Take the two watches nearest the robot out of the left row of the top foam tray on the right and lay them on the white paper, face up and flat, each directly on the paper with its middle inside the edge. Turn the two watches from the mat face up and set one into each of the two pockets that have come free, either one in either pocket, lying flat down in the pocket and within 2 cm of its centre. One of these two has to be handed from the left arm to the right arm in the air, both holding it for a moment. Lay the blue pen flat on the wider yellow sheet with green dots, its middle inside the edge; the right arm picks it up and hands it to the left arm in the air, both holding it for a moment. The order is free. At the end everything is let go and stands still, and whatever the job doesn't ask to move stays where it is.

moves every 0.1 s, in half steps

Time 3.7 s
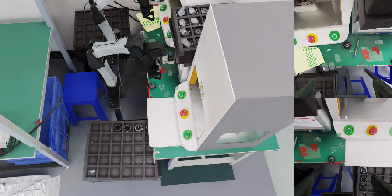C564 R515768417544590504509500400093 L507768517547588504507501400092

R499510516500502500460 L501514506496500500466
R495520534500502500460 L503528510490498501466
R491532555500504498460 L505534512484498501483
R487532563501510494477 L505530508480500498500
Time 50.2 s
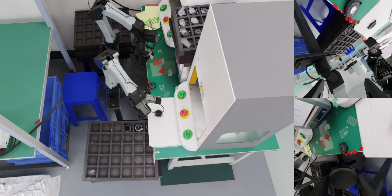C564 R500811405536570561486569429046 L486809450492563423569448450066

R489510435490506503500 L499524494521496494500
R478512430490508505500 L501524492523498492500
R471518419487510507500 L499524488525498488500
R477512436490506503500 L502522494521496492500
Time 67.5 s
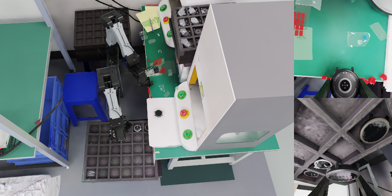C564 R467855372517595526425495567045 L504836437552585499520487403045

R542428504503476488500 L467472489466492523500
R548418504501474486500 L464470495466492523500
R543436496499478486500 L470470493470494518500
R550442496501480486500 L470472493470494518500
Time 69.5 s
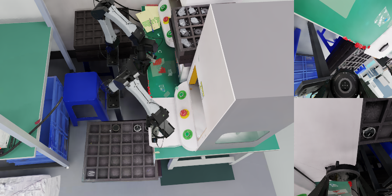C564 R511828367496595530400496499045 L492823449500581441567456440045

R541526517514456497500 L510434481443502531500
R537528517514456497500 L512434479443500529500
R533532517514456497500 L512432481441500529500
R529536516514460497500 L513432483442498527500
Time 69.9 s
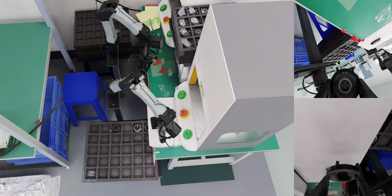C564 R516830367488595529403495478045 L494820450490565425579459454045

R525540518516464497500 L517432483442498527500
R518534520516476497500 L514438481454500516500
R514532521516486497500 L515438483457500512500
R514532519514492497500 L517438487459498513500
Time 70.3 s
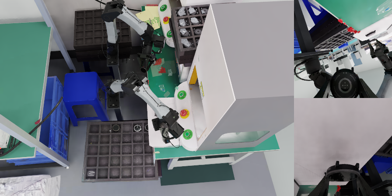C564 R517833367485595528405494468045 L495817450485550414586463464045

R516534519514494497500 L521444490459496515500
R516532521516496497500 L521446490463496511500
R516526523514496497500 L521444492465498509500
R516522521514498495500 L525444494467496507500
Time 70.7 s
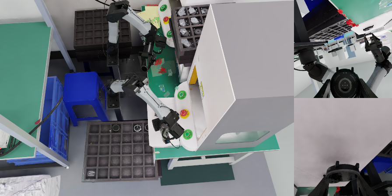C564 R517834367483594529406493467045 L496814451483537409590470470045

R516520521514498495500 L525450492472498500500
R514520521514498495500 L519456492478498496500
R514520521514498495500 L515460489482500495500
R514516519512498495500 L515464491484498495500
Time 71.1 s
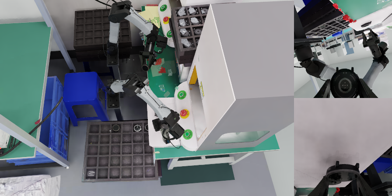C564 R517836368483594530406494466045 L497813451482533407591469472045

R513510517510500495500 L515466491486498495500
R509504511506500495500 L513466491486498497500
R505500506 L511470493488498497500
L506480495492498497500
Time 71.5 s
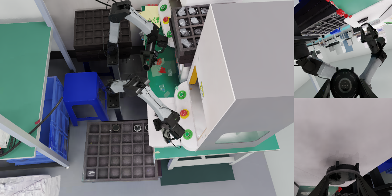C564 R519837369485593533406498465045 L499810450484528406591466474045

L502488498
L500492498
L500494500
L500496500
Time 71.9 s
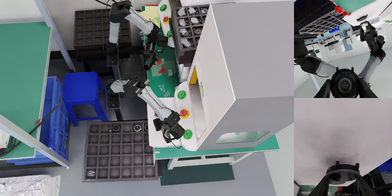C564 R519837369486593534406498465045 L499809450484527405591467475045

hold
hold
hold
hold
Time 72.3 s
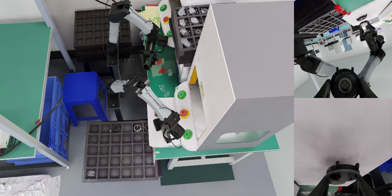C564 R519837369486593534406498465045 L499808450484527405591466475045

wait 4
R498508500502500502500
R498516500
R498516500504500504522
R496514502504500504522
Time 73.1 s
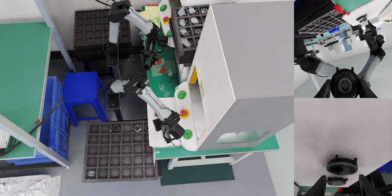C564 R519838369486593534406498465060 L499808450484527405591466475045

R498492502504496496512
R500468502505492488500
R492442521508486479500
R486416543511482469500
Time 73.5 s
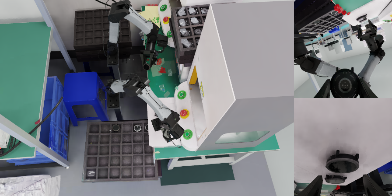C564 R518837371486592536408500462066 L499808450484527405591466475045

R483408559509482465500
R482416567507482464500
R480434573509484469500
R487454555508488477500
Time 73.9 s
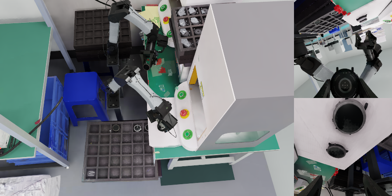C564 R513825382496592539413516454066 L499808450484527405591466475045

R491460561506488476500
R486462569506488474500
R479456581508486473500
R489458561506490474500
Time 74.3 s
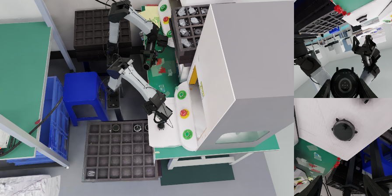C564 R509820393503591542418526449066 L499808450484527405591466475045

R491462561506490474500
R486464569508488475500
R479460583508486475500
R489464563506490476500
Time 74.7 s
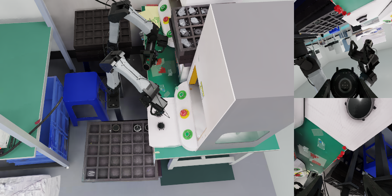C564 R505816403509589545424535445066 L499808450484527405591466475045

R489466563508490475500
R486468569510488475500
R481464577510486473500
R483458581511484467500
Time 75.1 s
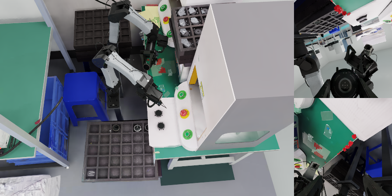C564 R501812414516586548433545441066 L499808450484527405591466475045

R481460583513482465500
R487468563512486473500
R489470557512484471500
R489472559515482467500
